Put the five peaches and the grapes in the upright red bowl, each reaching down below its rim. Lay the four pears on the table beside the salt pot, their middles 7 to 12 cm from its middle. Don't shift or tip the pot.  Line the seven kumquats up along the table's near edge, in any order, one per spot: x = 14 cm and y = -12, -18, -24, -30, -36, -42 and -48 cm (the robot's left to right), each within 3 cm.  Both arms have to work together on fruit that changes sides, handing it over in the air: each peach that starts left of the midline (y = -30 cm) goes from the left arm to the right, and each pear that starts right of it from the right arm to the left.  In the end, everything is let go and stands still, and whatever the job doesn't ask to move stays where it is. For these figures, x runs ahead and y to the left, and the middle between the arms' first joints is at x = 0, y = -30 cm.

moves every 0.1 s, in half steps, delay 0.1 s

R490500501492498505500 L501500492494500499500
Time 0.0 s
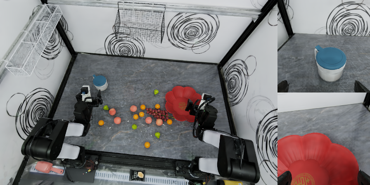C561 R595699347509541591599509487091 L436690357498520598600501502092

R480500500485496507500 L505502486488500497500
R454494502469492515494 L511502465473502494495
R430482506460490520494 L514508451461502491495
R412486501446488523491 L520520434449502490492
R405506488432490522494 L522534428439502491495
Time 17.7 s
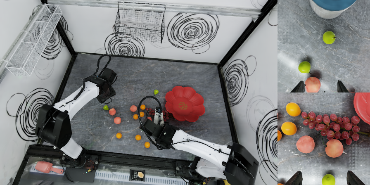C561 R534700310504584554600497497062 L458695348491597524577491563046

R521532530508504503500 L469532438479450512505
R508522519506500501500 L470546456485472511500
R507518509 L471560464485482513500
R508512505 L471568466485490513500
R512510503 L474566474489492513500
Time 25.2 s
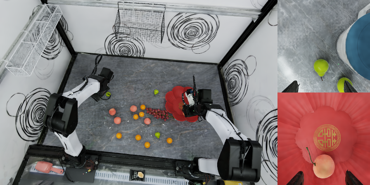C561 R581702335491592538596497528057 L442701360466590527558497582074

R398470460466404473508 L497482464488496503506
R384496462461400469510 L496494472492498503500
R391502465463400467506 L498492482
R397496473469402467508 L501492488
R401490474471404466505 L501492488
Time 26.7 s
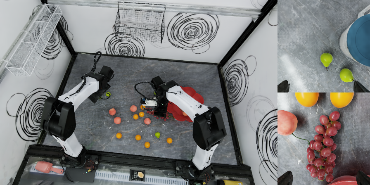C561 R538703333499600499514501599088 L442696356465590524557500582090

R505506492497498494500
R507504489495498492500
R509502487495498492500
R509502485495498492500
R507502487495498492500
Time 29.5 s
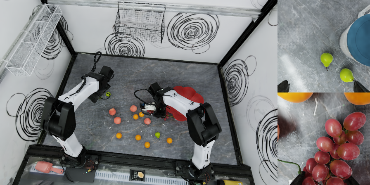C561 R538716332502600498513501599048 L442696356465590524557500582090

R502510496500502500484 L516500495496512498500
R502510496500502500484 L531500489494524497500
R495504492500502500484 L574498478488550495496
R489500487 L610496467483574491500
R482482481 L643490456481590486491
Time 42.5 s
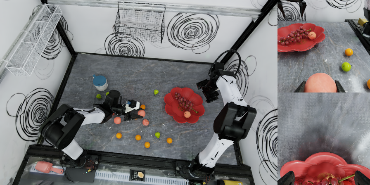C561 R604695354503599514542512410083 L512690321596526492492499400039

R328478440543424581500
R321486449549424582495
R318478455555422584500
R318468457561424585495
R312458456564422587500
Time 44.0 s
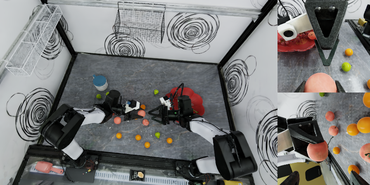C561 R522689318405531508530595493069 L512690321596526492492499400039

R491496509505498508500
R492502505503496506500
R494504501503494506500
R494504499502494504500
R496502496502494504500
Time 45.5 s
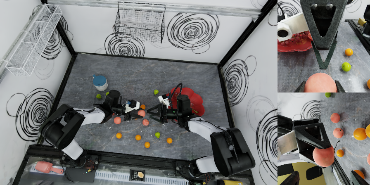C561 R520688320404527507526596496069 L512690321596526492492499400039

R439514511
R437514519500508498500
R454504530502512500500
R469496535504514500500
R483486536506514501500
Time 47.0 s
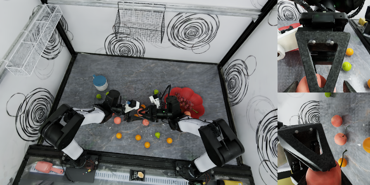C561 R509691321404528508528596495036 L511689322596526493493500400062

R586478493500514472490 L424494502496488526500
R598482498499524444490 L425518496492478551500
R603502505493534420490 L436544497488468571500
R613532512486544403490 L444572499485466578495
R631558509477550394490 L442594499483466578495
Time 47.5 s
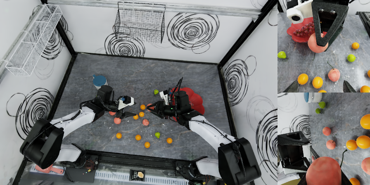C561 R522684327416549525549587493036 L501683325591541507506503400061

R645568508474554388490 L451600496483476560493
R653560509476556388490 L462592497487484541500
R653552511478556387490 L482580500494492525495
R655550511478556387490 L498584498495498516500
R653550511481552399490 L505582494495500512500
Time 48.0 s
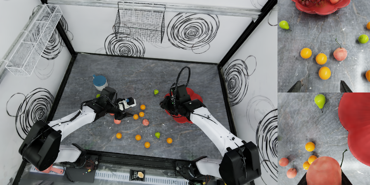C561 R544690335473588539584541465036 L497694326576563515519500402053

R650544511484548411490 L508576495497500510500
R625544505491534439490 L504554496499498506500
R599542506493522460490 L498538496
R570538500496512478490 L494528495
R548544496495508486490 L493528493497500506500
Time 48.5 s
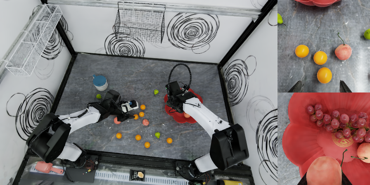C561 R563698340519592535584504446036 L499701327575565515518501402052

R529538487493502491490 L491530491495500506500
R519528486494500495490 L491532491495500506500
R519516484496500494490 L491528489495500506500
R519514482494502495490 L493520493497500506500
R520514480494502495490 L498508496
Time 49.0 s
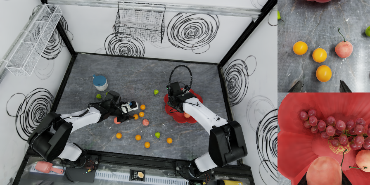C561 R565702341521591536583502445036 L498704326573567514519500402052

R520514480492502495490 L500504498
R519512482494502495490
R511504487
R505502490
R503500494
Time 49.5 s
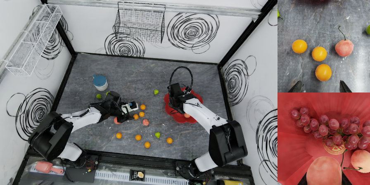C561 R567704340524591533583499444036 L498705326573567514519500402052

R502498496
hold
hold
hold
hold
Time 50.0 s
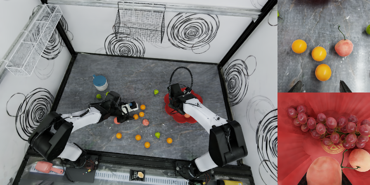C561 R568704339525591532583498444036 L498705326572568514519500402052

hold
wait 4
R498516500 L512522501
R498534502 L522546502
R498550504 L531564505
R497556512 L531566511
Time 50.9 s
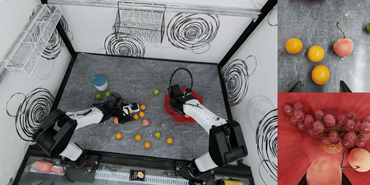C561 R568706338525592532583497444036 L500710325571569511517498401052

R498550518 L527544516505496494500
R498542518 L524522518507494491500
R499528516502500502522 L515502517507494491463
R499520512500500502523 L507498509505496494463
R496502504498498502517 L503498506502496496479
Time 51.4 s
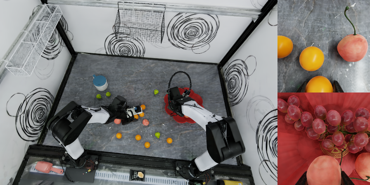C561 R568711339524591533583498444048 L504718326572569512517499401033

R494486499 L500500504502496496486
R482452481500476502500 L492484501500496498486
R471418470506454503500 L486468499500496498487
R453410448512424505500 L457434486499496508490
R437432423510402505500 L432404474497498516490
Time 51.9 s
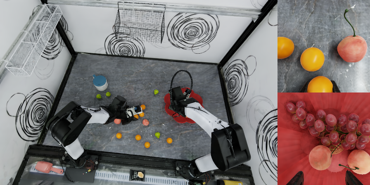C561 R568703337521590539588500453057 L503717326572569512517499401029

R424478406504386502500 L393406447494498529490
R416502407504380502500 L365430419489500541490
R410508411508376503500 L349470394484500550490
R406504414512374505500 L341498379481500556490
R403496416517374509500 L345522375478502552490
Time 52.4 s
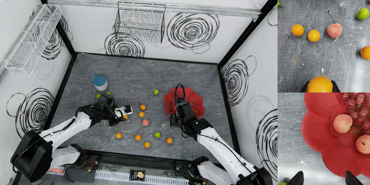C561 R559698317492588547599501515057 L485698317562577516519505402029

R402494414517372509500 L347540373476502550490
R404502414515386509496 L379552396479502536490
R406510414511398509500 L413556417482504526490
R420526429505428508500 L453554446487504515490
R434532451501456508500 L479548468491504509490
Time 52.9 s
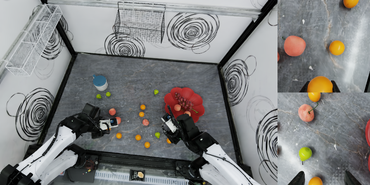C561 R547699301462584538568498573054 L463702300544589512519503402029

R448530480501478510500 L491530483494502504490
R456526502501488512500 L496516494
R467512511503494512500 L498506498
R469500511503496512500 L498504498
R473494508503496512500 L496504496
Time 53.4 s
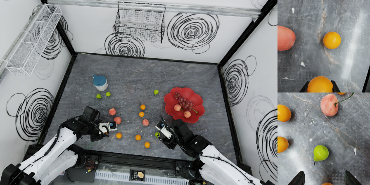C561 R542706297458585532558498581054 L462707298542590509519501402029

R474492506501496510500 L496504494
R478494504499498510500 L496506494
R480496502499498508500 L497504494
R482494500499498508500 L498502496
R484494499499496508500
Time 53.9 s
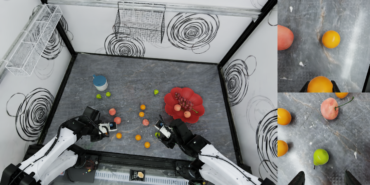C561 R540706298456583533558498582054 L462707298542590508518501402029

R490496499
R494498499
hold
hold
hold
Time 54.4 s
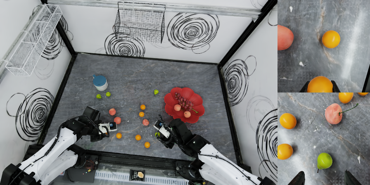C561 R538705297453582532556500583054 L462707298542590508518501402029

hold
R495526506491502483500 L502520498
R485548511479502470500 L506538499
R481562518481502469500 L510550503
R482560524490504477500 L517550513
R488534523503504490500 L518534521508498497490
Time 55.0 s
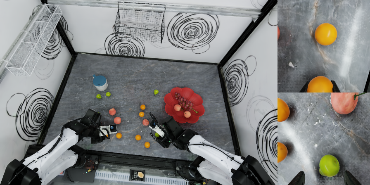C561 R537715297464591519556504583054 L461714295540591505517497401029

R488518525508502497500 L518520527510496495490
R492504521510502499500 L516506527510496495520
R495500514508502499500 L514500521508496495520
R501500508506502497500 L507480515506496496515
R504502504 L501464510504496496500
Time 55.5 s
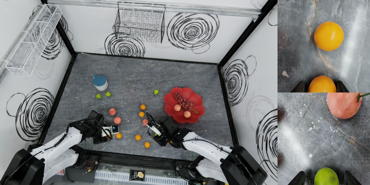C561 R535718299465591521557502582054 L462719296540592505517498401047

R506504501 L495430508503498490500
R506504499501500494500 L491398509502502482500
R506504499501500494460 L512382519502510458500
R504504500500500496460 L532384519501522438500
R504504500500500496478 L571404532499532422500
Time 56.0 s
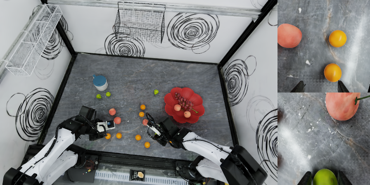C561 R535718300466591523557500582031 L460705301549587512520502402047

R504502498498500498488 L605416549501538412500
R506484496498500500488 L628416569508538403505
R507468493498502500488 L634408593517532396506
R506432496485510515490 L639402601522526402506
R500398502473518532490 L639396603524520410500
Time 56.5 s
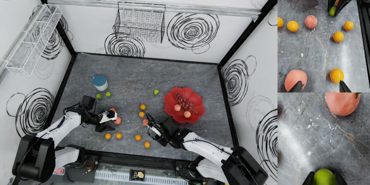C561 R536717299468592522557501582027 L476698309582557495502489401052

R474388520454530554490 L626408584520514434500
R454398524439534567490 L608420567518508452500
R430428524428536578490 L582434547513506469500
R414446527423536585490 L563446533512504477500
R403448538425538589490 L540456525509502483500
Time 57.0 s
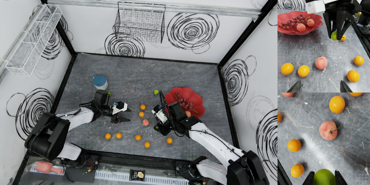C561 R531702307444582510569539561027 L496692319594532492493495400054

R396434557430540594490 L526464520507500487500
R395420569438544596490 L516470519507500489500
R400412575440544597490 L511476517507502491500
R423420557453534582490 L511478513505502492500
R443430541462524569490 L511480511505502494500
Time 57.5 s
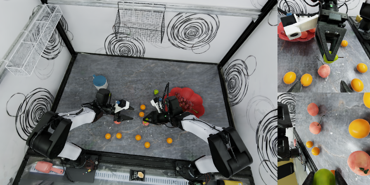C561 R515699316414550504550586511026 L499689321595529493494497400054

R464434527480512548490 L509480511505502494500
R477442516495504535490 L507482507505502494500
R486454505504498522490 L504488502
R492470497505496514490 L502496498
R495480492505494510490
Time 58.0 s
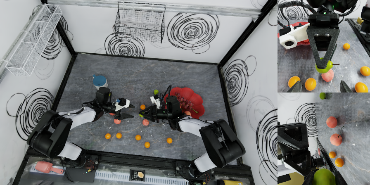C561 R509693322405531510531595493026 L500687323596526494494500400054

R495484492505494508490 L500502496
R497488492504494506490
R498492496504496504490
R500496496
hold
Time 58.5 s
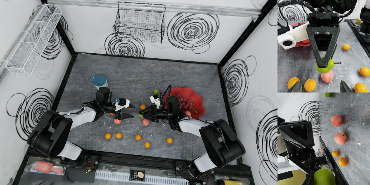C561 R509691321404527508527596495026 L500686322596526493493500400054

hold
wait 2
L522508494
L545516490
L561522491
L564526501500494504500
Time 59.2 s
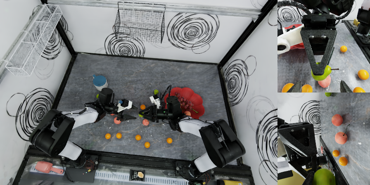C561 R509691321404527508527596495026 L505687320596525489489499401054

L547518512502490504500
L534510519504488502500
L518498525506488499500
L510494525506488499500
L506494524506490499460
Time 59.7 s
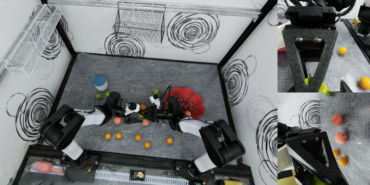C561 R509691321404527508527596496026 L512691318596526488489496401054

L504494522506492499460
L504496518504494500472
R501500510506504497490 L505494512502496500482
R501500508506504497524 L505494512502496500482
R499500508506502499524 L505494512500496500482
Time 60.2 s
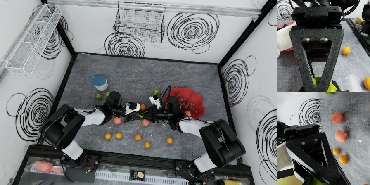C561 R509691320404527507527596494029 L512691319596527491491499400031

R514494503502500500517 L487488509
R530488497 L468490507
R553484491505490494500 L436490507500488504490
R571480486515482485500 L409484510499478508490
R556490479530466469500 L383496516493460515490
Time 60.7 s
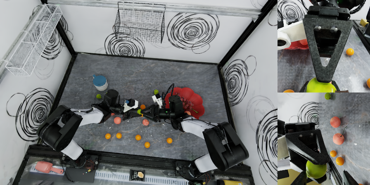C561 R513690322405530510530595501049 L508688323596527497497498400030

R534498473541452458500 L371518523486444523490
R517516462544444448500 L355542536478432530490
R518536454545444442500 L341556548473426532490
R518548450543444436506 L332560554471422533490
R518552454545446434506 L330566551469424533490
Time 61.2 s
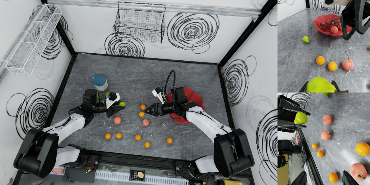C561 R519686323415552502548576544050 L482685334587536533537496407030

R519548462547448434505 L331568544469424533490
R522544470549448434500 L331564542469426533490
R524538478551450433500 L333554546473426532490
R525530484555452435500 L332540554477424532490
R523528488549460444505 L338542560478432530490
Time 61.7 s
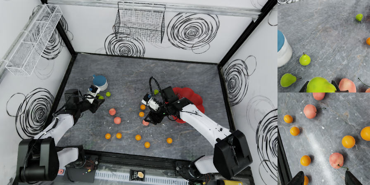C561 R519692317441581502547532582056 L449694346554556563579493439030

R523522492544468450505 L342550560480440526490
R520524498527482468505 L378556549486462519490
R516532499512492479500 L411556538491478513490
R512546499501500490500 L454544528499492510490
R502554498496504494500 L478532526505500510490
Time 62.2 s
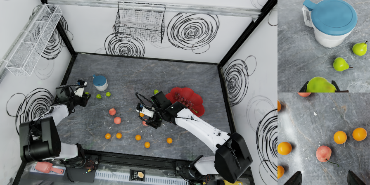C561 R521696317461591514532499595062 L426704356527569567594495467030

R494556497494504499500 L488512519509502509490
R490558497492504499500 L491500513509502509490
R494544497490506501500 L491494509507502509490
R496530496490506501500 L492498503505502508490
R497520494490506501500 L492500501503502508490
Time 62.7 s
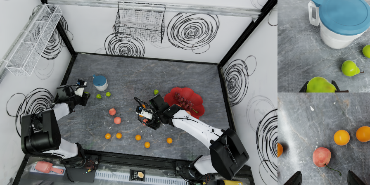C561 R521703318462591516531497595062 L424707359526568569595496468030

R499518492490506501500 L494500501503504508490
R501520490488506499500 L496500500503504506490
R501520488488506499500
R501518488488506499500
R501512490490506501500
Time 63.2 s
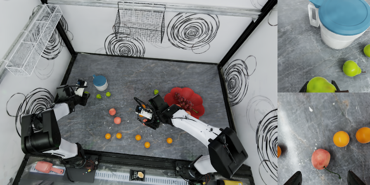C561 R520704318462591515532497595062 L424707360525568569594499466030

R499506490492504501500
R499504492
R499502492
R499500494
R502500496
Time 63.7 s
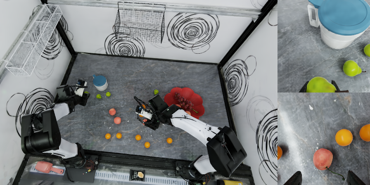C561 R521705317463592513534500594062 L424707360525568569594500466030

hold
hold
hold
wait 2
R492522503 L504520506
R486546505 L507538513
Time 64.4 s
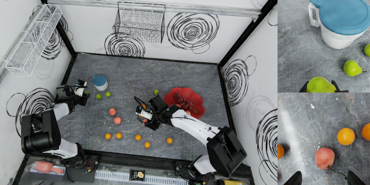C561 R521705316463592512534501594062 L423707360525567570594500466030

R483566508 L509554517
R481572510 L512558519
R481550516506500505500 L511540517
R480528520511502507500 L511526513
R484508521511502507460 L507510507504498502518
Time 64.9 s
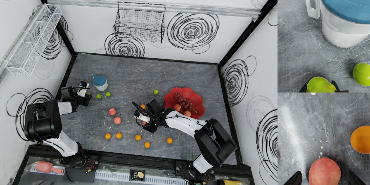C561 R519718315465593509533504594062 L424717363525568568594499466030

R487500517508502505460 L506506503502498500518
R491500513506502503478 L505490492500498500514
R495500510504502502489 L504478480
R501486506504502502489 L501444464496506498500
R504470504504502500489 L500414448496514498500
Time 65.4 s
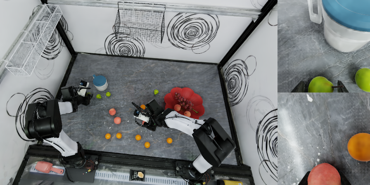C561 R518718317463592511533502594034 L423714364524566571594501467046

R525434510502496496490 L520410428494536499500
R544396516501492494490 L545418416492556497500
R572378546503486490490 L588454404488574497506
R600386564503480488490 L621484389486584495506
R624424568496474480490 L640500380485588493508
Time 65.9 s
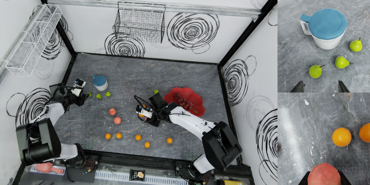C561 R523706322465593511531500595034 L426697355537566566585505447050

R634454561492468477490 L648500379489590493505
R631474559488464475490 L643500385491580493507
R629482557486462475490 L637506390493568493505
R621486556488464479490 L611522408491544493506
R617488554490468481490 L588538426489526493500
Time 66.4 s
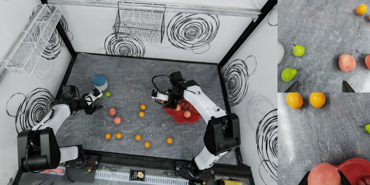C561 R547696341474596507520499598034 L451697338562568539550505414060

R593506534491474485490 L554542455491510493500
R568522518491480487490 L535538481494502495500
R538532497491486491490 L518524494
R521532492493490493490 L512516495
R513520493497494494490 L507512489
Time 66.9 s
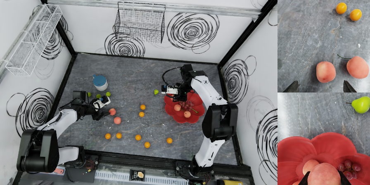C561 R561698350478598502510501599034 L460703333566567533543502410062

R513514491497496494490 L505512484494500499500
R513510491496496494490 L506514481492502499500
R513506493496498494490 L506514479490502499500
R513506493496498494490 L504512482492502499500
R513506493496498494490 L503510484492500499500
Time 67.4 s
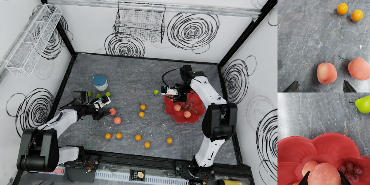C561 R561700350478598501509501600034 L460703333566567534543503410062

R512504495 L501508486494500499500
R508502495 L501504492
R504500496 L502500496
hold
hold
